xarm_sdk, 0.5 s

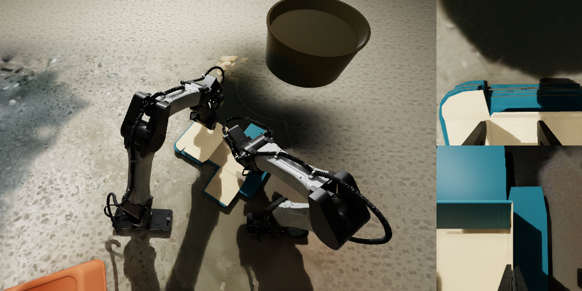R 209 -160 82, 40 -25 -88, -52 -85 0, 2. L 391 26 38, 15 -12 -98, -52 -85 3, 50. Camera -166 -41 842, 50 2 -87, 4 -100 0
right.set_servo_cartesian([208.8, -159.8, 81.8, 179.8, -27.8, -31.3])
right.set_gripper_position(14)
left.set_servo_cartesian([391.3, 26.4, 38.2, 178.3, -11.1, -31.1])
left.set_gripper_position(448)

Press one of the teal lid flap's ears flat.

right.set_servo_cartesian([208.8, -159.8, 81.8, 179.7, -27.9, -31.3])
right.set_gripper_position(0)
left.set_servo_cartesian([415.1, 22.9, 38.5, 180.3, -16.0, -31.3])
left.set_gripper_position(452)
